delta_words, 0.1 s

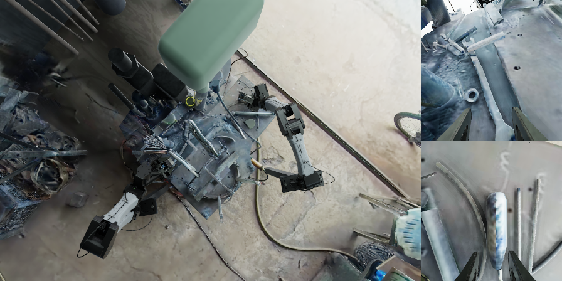R 227 1515 307, -35 93 14, 37 0 93, 36. L -197 1223 -43, 68 55 49, 57 1 -82, 49. Camera 2073, -1 100 5, 100 1 0

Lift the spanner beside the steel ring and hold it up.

R down 1 near 1 tipaway 0 open 1 L right 4 down 6 away 1 tipnear 1 tipleft 1 open 1
